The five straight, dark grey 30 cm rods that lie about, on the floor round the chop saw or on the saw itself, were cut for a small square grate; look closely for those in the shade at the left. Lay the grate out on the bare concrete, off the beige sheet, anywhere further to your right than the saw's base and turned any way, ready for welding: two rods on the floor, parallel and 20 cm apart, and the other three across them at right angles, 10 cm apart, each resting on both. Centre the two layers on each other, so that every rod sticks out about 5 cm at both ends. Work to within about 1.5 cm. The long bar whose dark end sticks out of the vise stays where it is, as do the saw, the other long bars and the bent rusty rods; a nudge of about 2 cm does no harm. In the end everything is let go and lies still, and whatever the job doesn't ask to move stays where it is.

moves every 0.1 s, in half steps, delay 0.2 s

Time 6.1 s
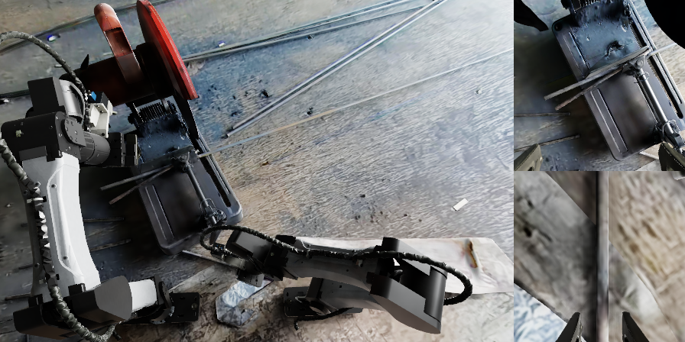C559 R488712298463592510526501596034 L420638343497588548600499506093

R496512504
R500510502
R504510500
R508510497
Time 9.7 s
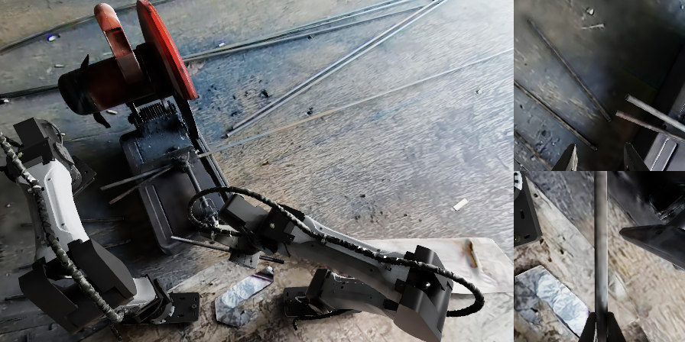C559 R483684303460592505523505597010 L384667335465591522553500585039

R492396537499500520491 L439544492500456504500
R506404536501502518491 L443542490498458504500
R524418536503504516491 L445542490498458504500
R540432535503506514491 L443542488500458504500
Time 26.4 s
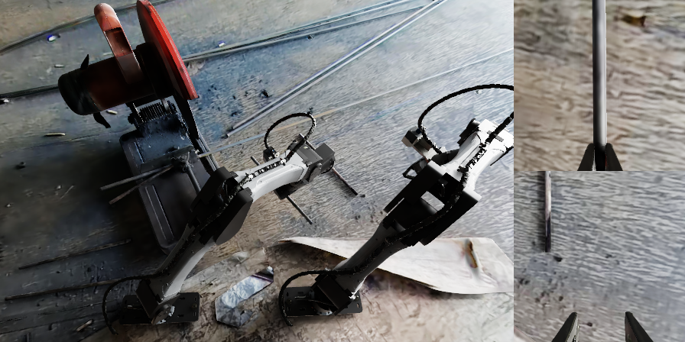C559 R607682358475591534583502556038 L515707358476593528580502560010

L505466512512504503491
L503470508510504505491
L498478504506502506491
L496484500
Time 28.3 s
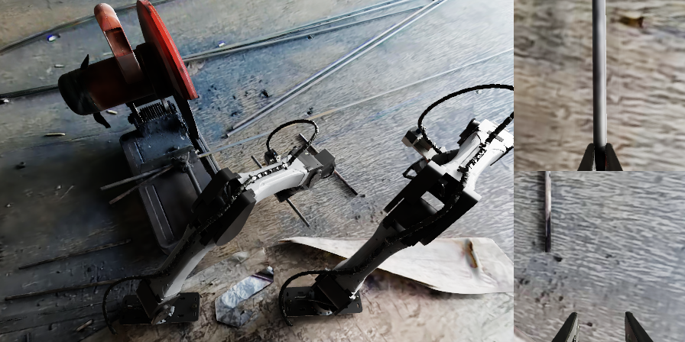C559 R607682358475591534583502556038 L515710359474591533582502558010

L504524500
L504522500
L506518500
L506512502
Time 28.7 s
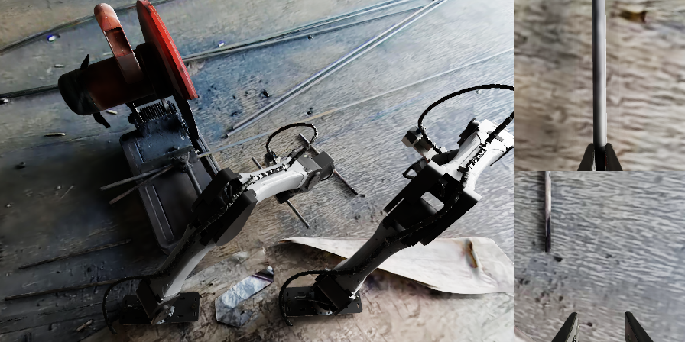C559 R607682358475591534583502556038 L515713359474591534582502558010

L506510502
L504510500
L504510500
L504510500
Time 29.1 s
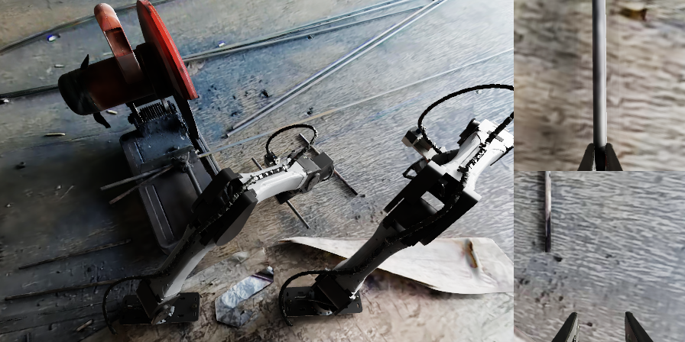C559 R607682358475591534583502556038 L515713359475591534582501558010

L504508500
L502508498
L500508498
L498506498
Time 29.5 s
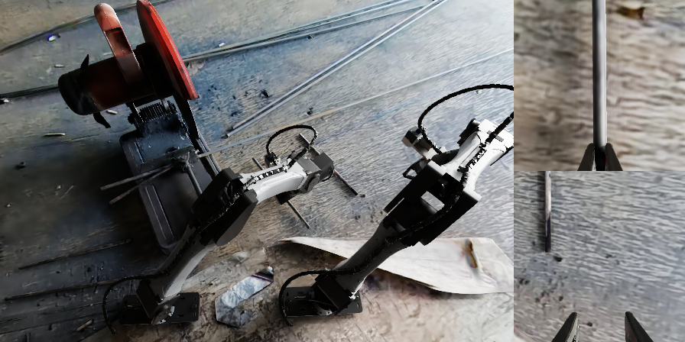C559 R607682358475591534583502556038 L516714359476591535582500557010

hold
hold
hold
L498502500498502500529
L500500500498502500529
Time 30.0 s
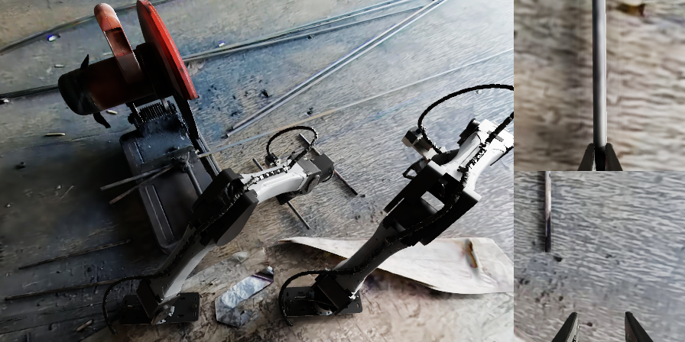C559 R607682358475591534583502556038 L516714359476591535582500557010

L500488500498500500522
L500478498
L494456494
L487436491500496498500
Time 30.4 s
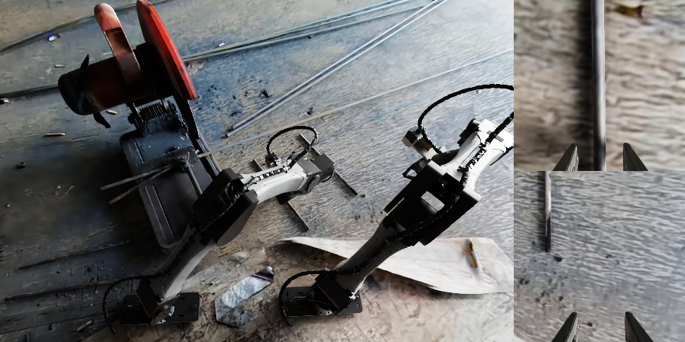C559 R607682358475591534583502556038 L515714359475590535582500557038

L475418482502492498500
L464398476506488496500
L445380464510482495500
L427380451510478499500
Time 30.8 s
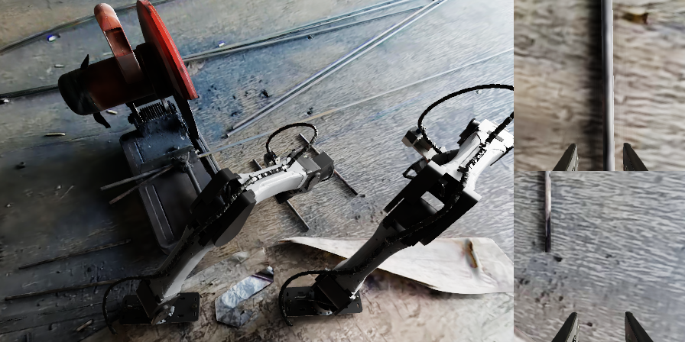C559 R607682358475591534583502556038 L514709358474590535582502557038

L412386442508474501500
L408394438508472503500
L400402437506470504500
L393408435506470504500
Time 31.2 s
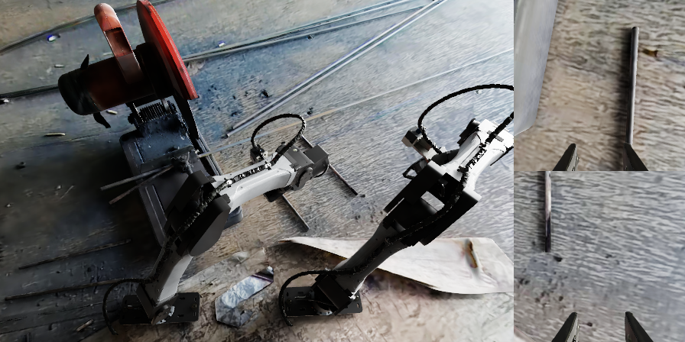C559 R607682358475591534583502556038 L504692352471588538576497564038

L396424441504470504500
L398436447502472504500
L409450452500474504500
L403462456498474504500
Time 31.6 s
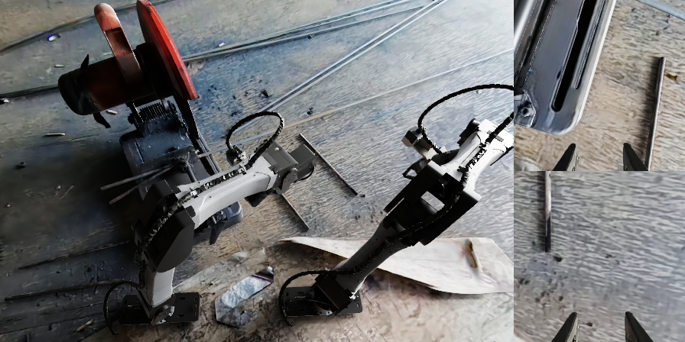C559 R607682358475591534583502556038 L491679344466586538568495573038

L397468459498472504500
L397472461498472502500
L397480463498474502500
L397488465496474500500
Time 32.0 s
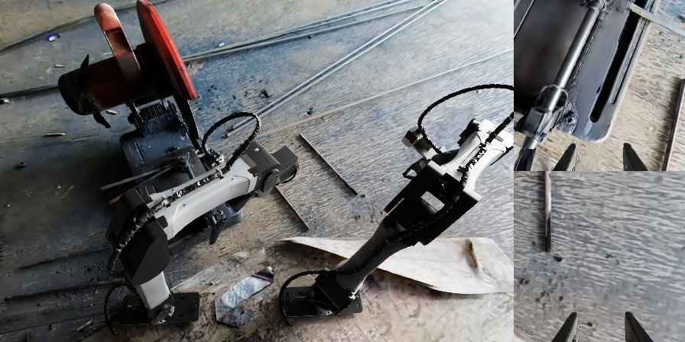C559 R607682358475591534583502556038 L478675338460585534560496580038

L402496466496476500500
L402500468494476500500
L406506470494476498500
L410508472494478498500
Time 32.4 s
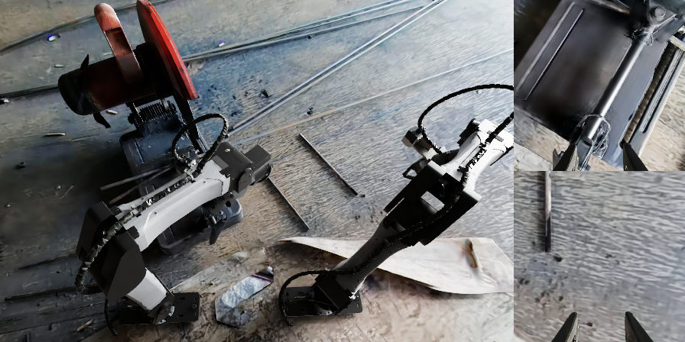C559 R607682358475591534583502556038 L463674334456585529550497586038

L412510474496478496500
L416512476496480496500
L418512475498480494500
L418512477498482494500
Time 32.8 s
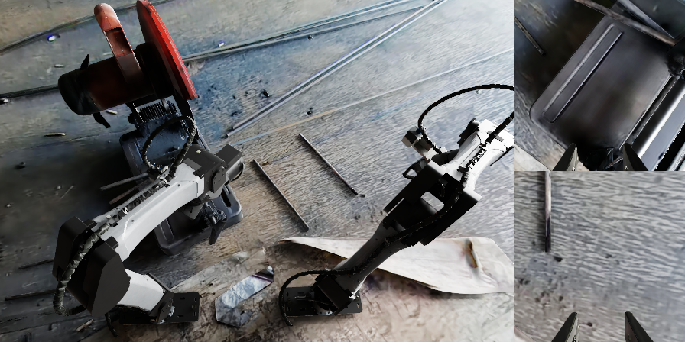C559 R607682358475591534583502556038 L448675331451585521538499592038

L418510477498482496500
L420510477498482496500
L422510477498482496500
L420512477498482496500
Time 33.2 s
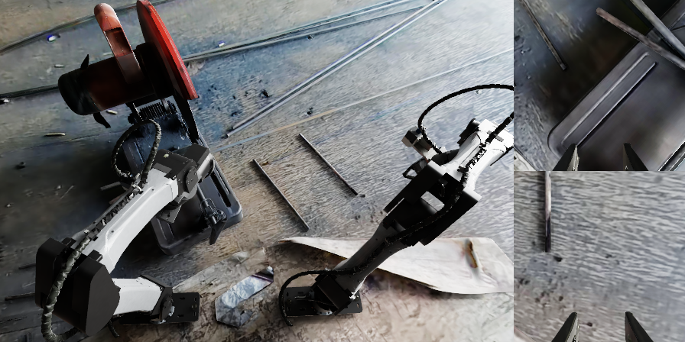C559 R607682358475591534583502556038 L434677327449585514526500596038

L422510479498482498500
L422512479500482498500
L422514479500484498500
L420514479502484498500
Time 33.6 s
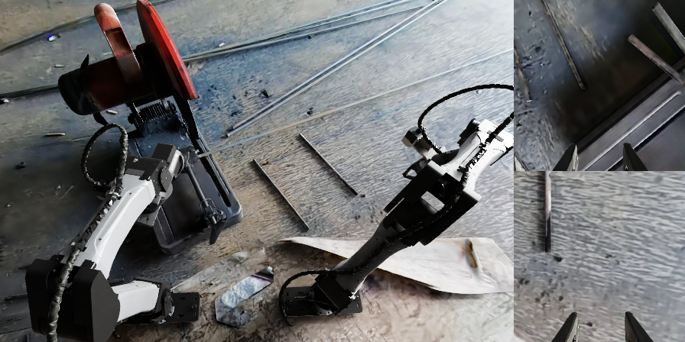C559 R607682358475591534583502556038 L420680324448585505513502599038

L423514481502484500500
L423518483504484500500
L425520485504484502500
L423522485504484502500
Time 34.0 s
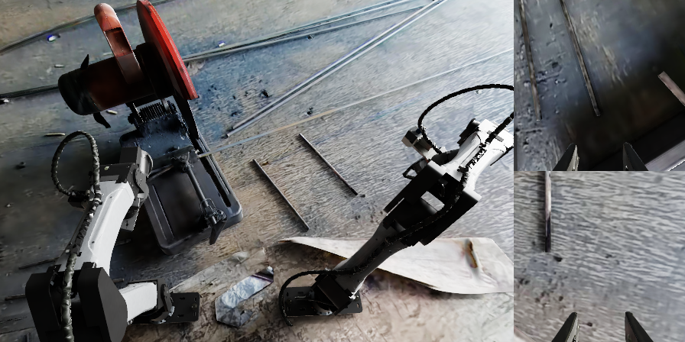C559 R607682358475591534583502556038 L406682319448585497501504600038

L421522487506484502500
L421524487504486502500
L421528487504486502500
L423530489506488502500
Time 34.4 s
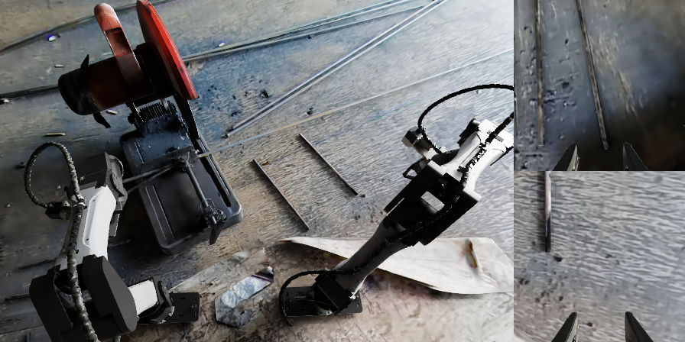C559 R607682358475591534583502556038 L394686315447585491488504599038

L425528491506488502500
L446520500508492501500
L454516503508496501500
L460512505510496501500
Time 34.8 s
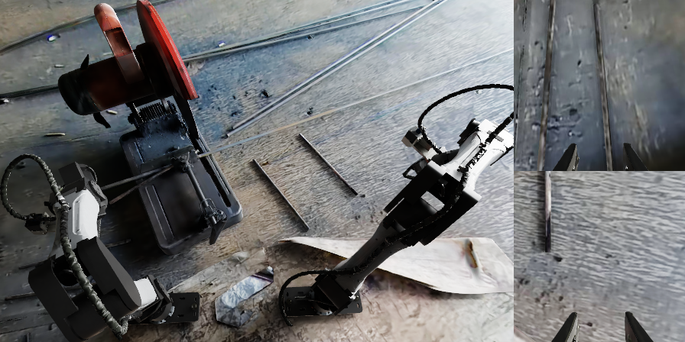C559 R607682358475591534583502556038 L382690310448584484478505597038

L462514499510494499500
L468516500508496499500
L474514504508498499500
L480512505510498497500
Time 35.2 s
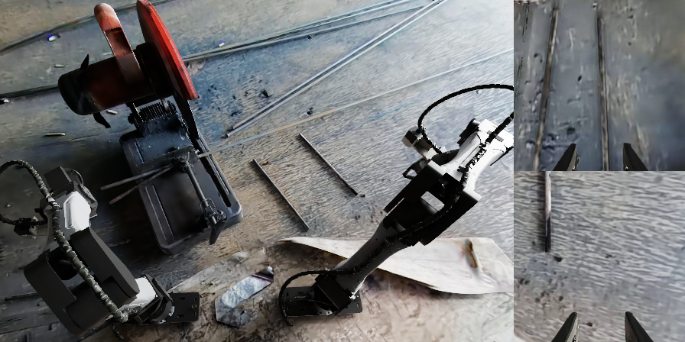C559 R607682358475591534583502556038 L375692308447583482474504597038

L480512505510498497500
L482512503510498497500
L482512505510498497500
L484512505510498497500
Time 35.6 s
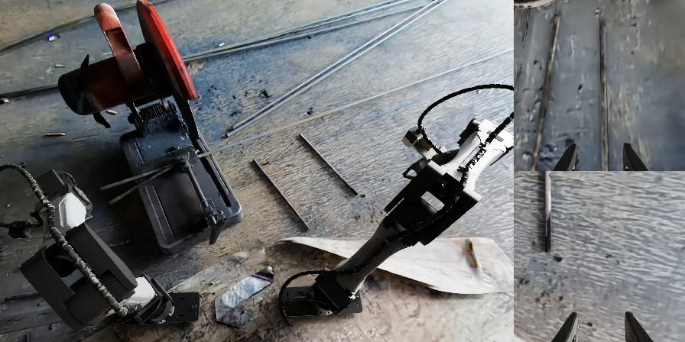C559 R607682358475591534583502556038 L372693307446582482472503596038

L490510507508500495500
L495508510508500495500
L499506510508500495500
L499504512510500497500
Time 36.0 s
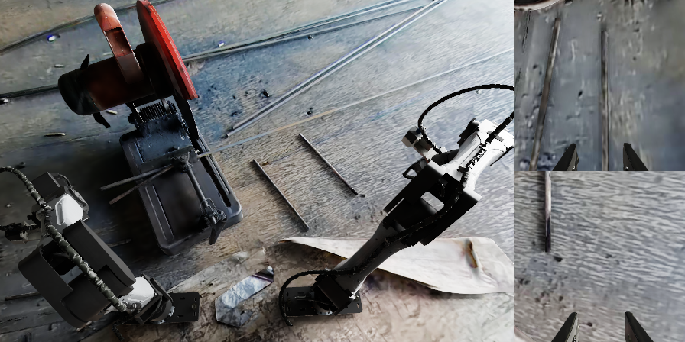C559 R607682358475591534583502556038 L370694307446582481471503596038

L499502512510500497500
L499502512510500497500
L499502510510500497500
L498500506508500499500
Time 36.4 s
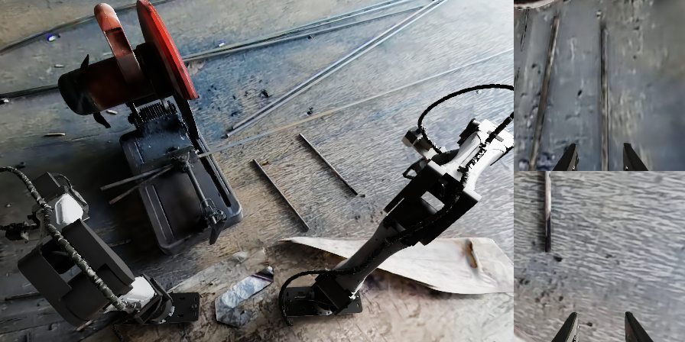C559 R607682358475591534583502556038 L370695307447583481471503596038

L498498504
hold
hold
hold
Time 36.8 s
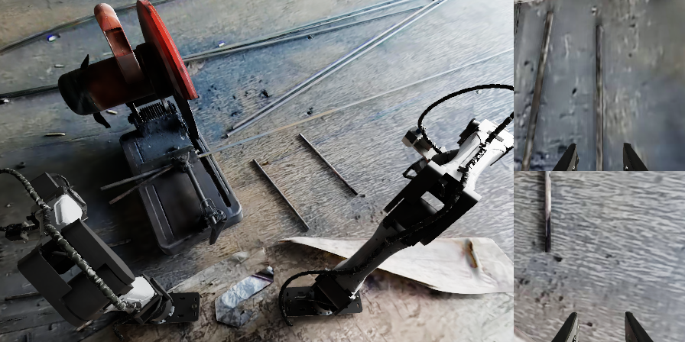C559 R607682358475591534583502556038 L369695308448584484472500596038

hold
hold
hold
hold
hold
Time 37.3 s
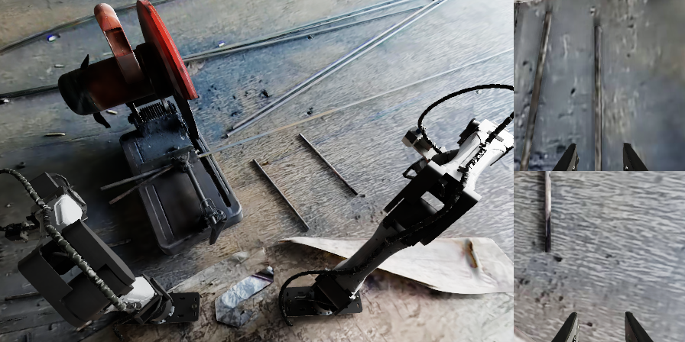C559 R607682358475591534583502556038 L369695308447584485472499596038

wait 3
L496528498
L494554496
L494550498
L492556503
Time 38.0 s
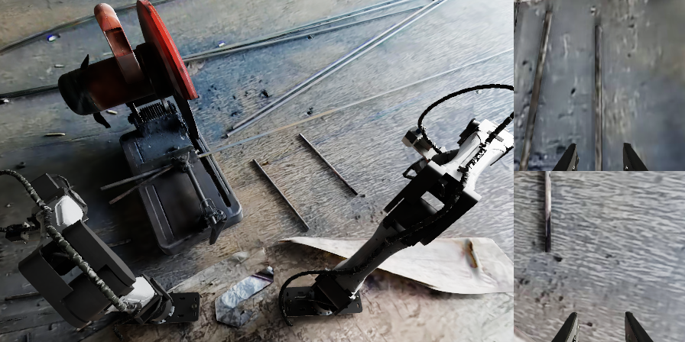C559 R607682358475591534583502556038 L370696308447584485471499596038

L489550511
L491554509
L492540507
L491532509
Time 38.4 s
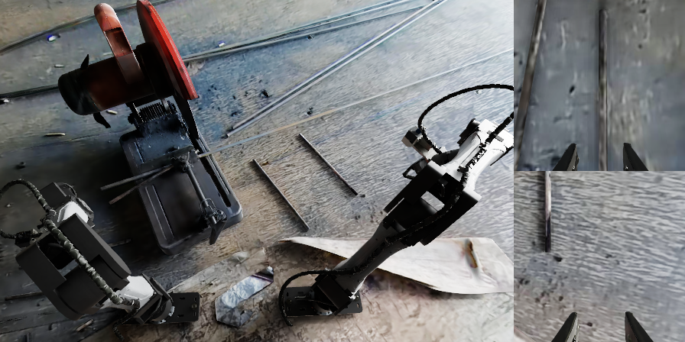C559 R607682358475591534583502556038 L370704307448584484471500596038

L491528509
L494532504
L498532502
L498528502
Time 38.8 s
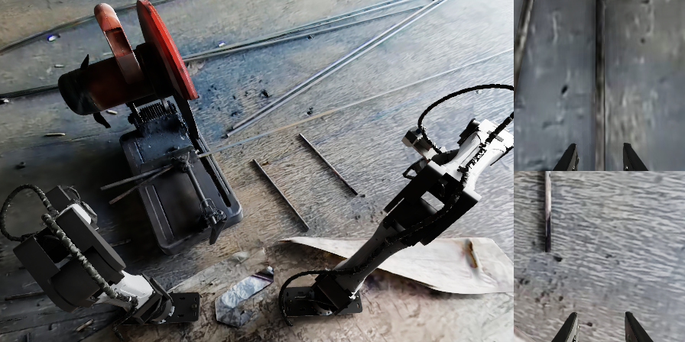C559 R607682358475591534583502556038 L369709307447583485471499596038

L498528504
L498528502
L500528502
L500520502
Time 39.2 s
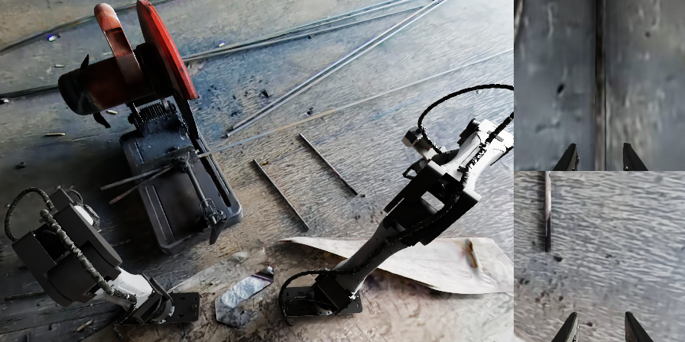C559 R607682358475591534583502556038 L369712307447583485471499596038

L500516502
L500512502
L502512500
L502512500496502496500
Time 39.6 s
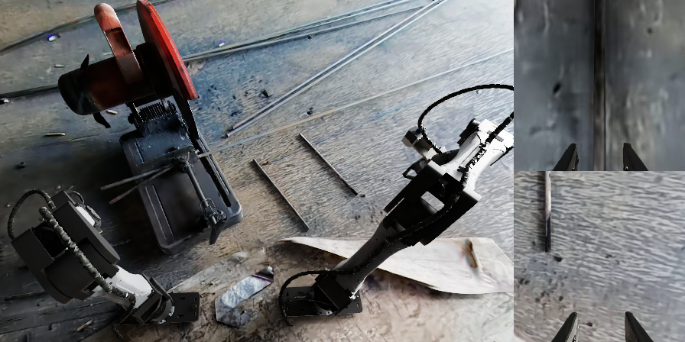C559 R607682358475591534583502556038 L368714308446583485471498596038

L502514500496502496500
L502510500
L502506502
L502506500
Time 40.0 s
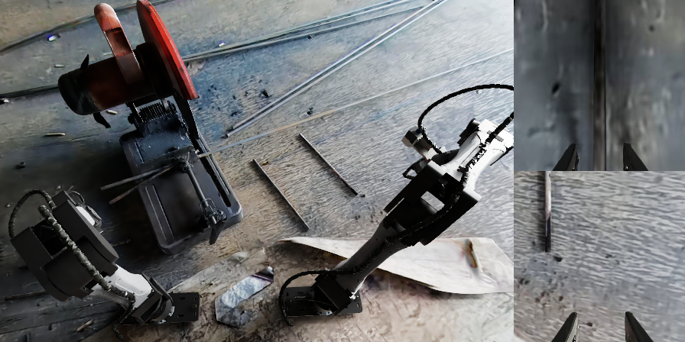C559 R607682358475591534583502556038 L368714307446583485471499596038

L502506500
L504506502
L504506502
L506504502
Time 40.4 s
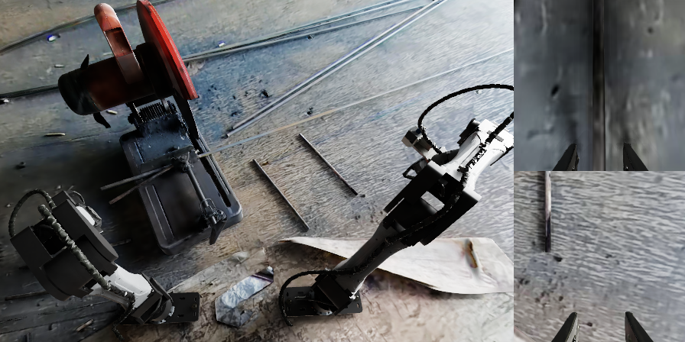C559 R607682358475591534583502556038 L368714307446583484471499596038

L506504502
L506506502
L506506502
L506504502
L504502500500500496463
L500500498500500496463
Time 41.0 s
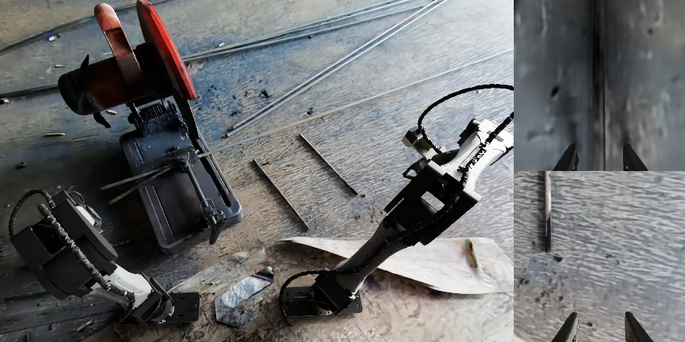C559 R607682358475591534583502556038 L368714307446582484471500596038

L500498502502500496484
L500498502504500496492
L500498504504500498492
L500498504504500498491
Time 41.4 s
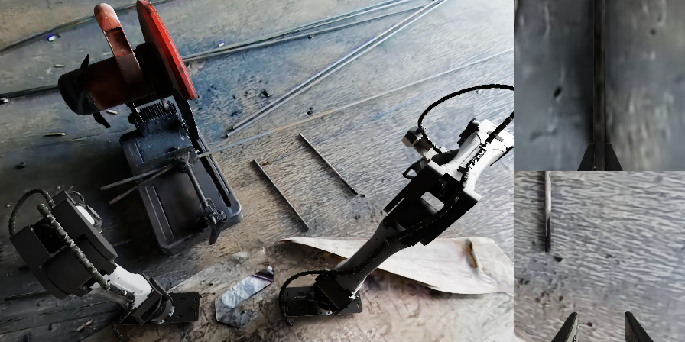C559 R607682358475591534583502556038 L368715307446582483471501596010

L500486504
L500474504
L498450504
L500430504
L513412507504508500491
L519400511502512506491
L543396517501528508491
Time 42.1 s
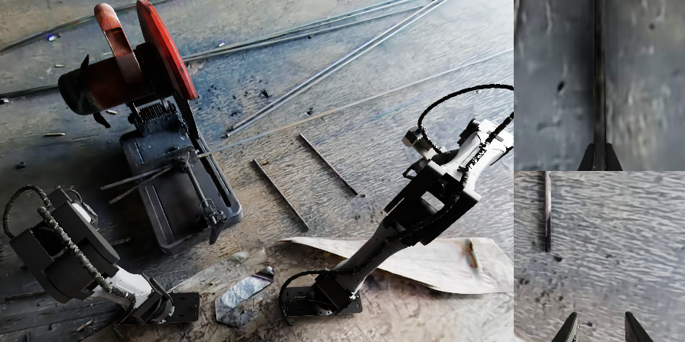C559 R607682358475591534583502556038 L370711307451585483472503596010

L566400524499540508491
L578412523498546506491
L579428517496546504491
L558450504494534504491
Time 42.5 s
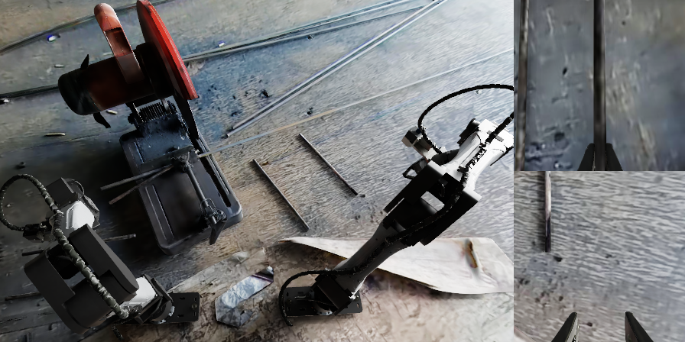C559 R607682358475591534583502556038 L378699310450586492486501599010

L560456502494534504491
L562454502494538504491
L552458503498532506491
L554454502501534508491
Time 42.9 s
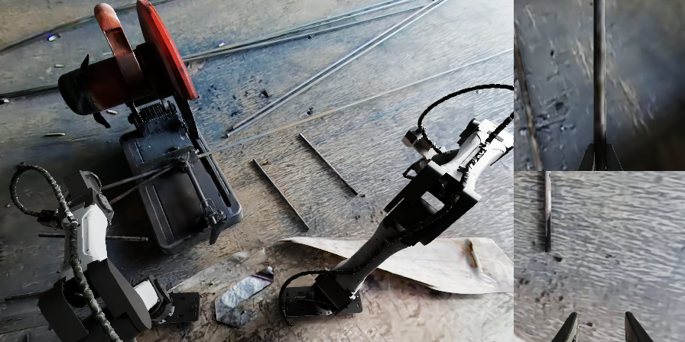C559 R607682358475591534583502556038 L389692313451587502508503600010

L558452504501538508491
L544456505501530508491
L548450505503534508491
L552444505505536508491
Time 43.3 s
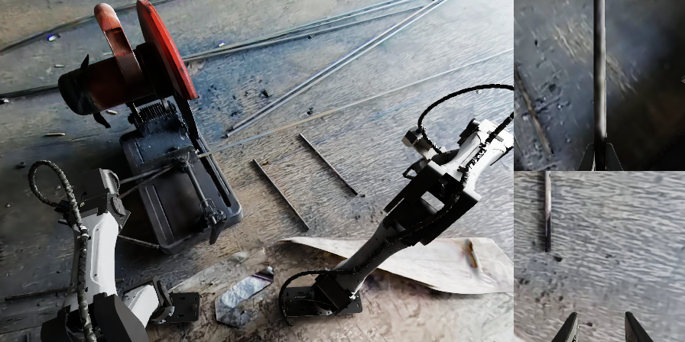C559 R607682358475591534583502556038 L400688314454588510528504596010

L539444507509530509491
L543438509513532509491
L547440507511536507491
L563436510508546505491
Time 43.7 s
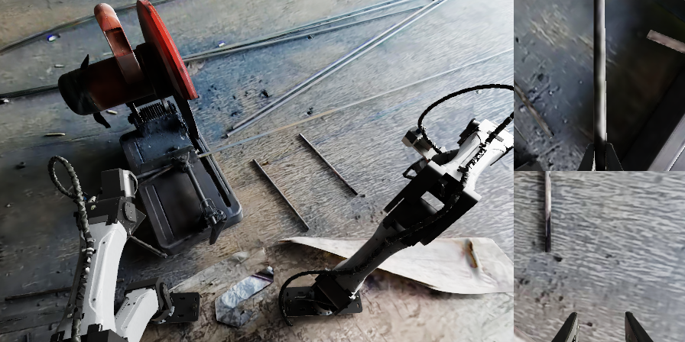C559 R607682358475591534583502556038 L409685314457589517546505589010

L567430510510548505491
L567434510510548503491
L567438508510546503491
L569444507510546501491
